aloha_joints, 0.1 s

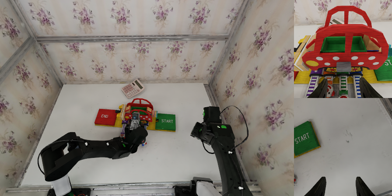R joints -7 61 55 -60 1 23, 237 -333 162, 41 -6 -91, -47 -87 -16, 50. L joints -59 106 55 15 -47 -28, 333 -15 111, 92 -11 -39, -12 -99 0, 51. Camera -126 -59 878, 65 -2 -76, -2 -100 1
[-1.038, 1.845, 0.963, 0.260, -0.827, -0.489, 0.55, -0.115, 1.062, 0.956, -1.049, 0.013, 0.407, 0.53]

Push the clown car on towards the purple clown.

[-1.020, 1.873, 0.990, 0.284, -0.819, -0.477, 0.55, -0.115, 1.062, 0.956, -1.049, 0.013, 0.407, 0.53]
